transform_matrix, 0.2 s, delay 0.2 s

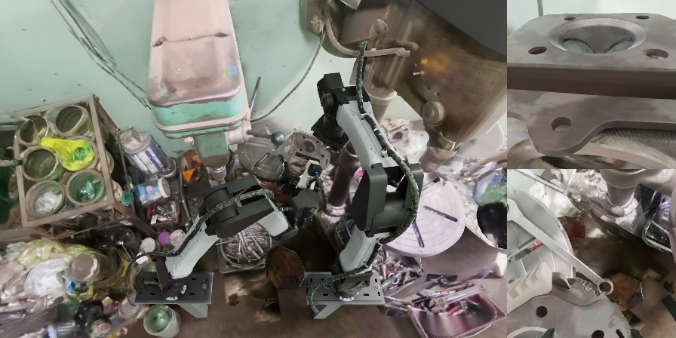R 369 -214 142, 29 -12 -95, -68 -73 -11, 43. L 340 -130 50, 100 -4 -4, -5 -94 -33, 88. Camera -184 -11 817, 56 3 -83, 1 -100 -3
right matrix: 0.677 -0.677 0.289 0.369 -0.675 -0.727 -0.123 -0.214 0.293 -0.112 -0.949 0.142; gripper: 0.043
left matrix: 0.027 -0.047 0.999 0.340 -0.333 -0.942 -0.036 -0.130 0.943 -0.331 -0.041 0.050; gripper: 0.088

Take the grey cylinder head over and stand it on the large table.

right matrix: 0.424 -0.880 0.213 0.360 -0.903 -0.429 0.024 -0.228 0.070 -0.203 -0.977 0.129; gripper: 0.052
left matrix: 0.027 -0.048 0.998 0.340 -0.334 -0.942 -0.036 -0.131 0.942 -0.333 -0.042 0.049; gripper: 0.047
